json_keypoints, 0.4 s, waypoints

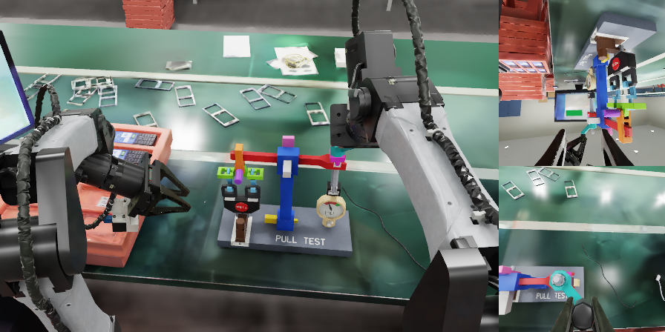R 352 -167 300, 72 -6 -69, 0 -100 9, 18. L 274 128 190, 22 -79 -57, 97 26 2, 36. Camera -262 -45 730, 76 8 -64, 10 -99 0
{"right": {"points": [265.5, -159.1, 382.2, 352.3, -147.7, 297.9, 352.3, -185.8, 301.4]}, "left": {"points": [247.0, 222.9, 258.7, 300.6, 135.3, 190.6, 246.6, 120.9, 189.6]}}

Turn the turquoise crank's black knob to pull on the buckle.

{"right": {"points": [270.2, -150.3, 385.0, 358.5, -142.3, 303.4, 359.2, -162.3, 304.7]}, "left": {"points": [246.8, 223.2, 257.9, 300.1, 135.2, 190.1, 246.0, 120.9, 189.3]}}
